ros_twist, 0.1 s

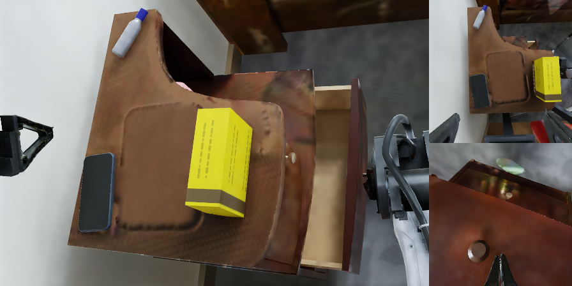R 377 -82 99, 21 57 -79, -93 -13 -34, 0. L 278 262 796, 47 -2 -88, -4 -100 1, 92. Camera 148 -200 1196, 26 41 -87, 12 -91 -39

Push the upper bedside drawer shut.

right_twist: {linear: {x: 0.000, y: 0.163, z: -0.003}, angular: {x: 0.02, y: 0.00, z: -0.03}}
right_gripper: {position: 0.000}
left_twist: {linear: {x: 0.000, y: 0.000, z: 0.000}, angular: {x: 0.00, y: 0.00, z: 0.00}}
left_gripper: {position: 0.092}
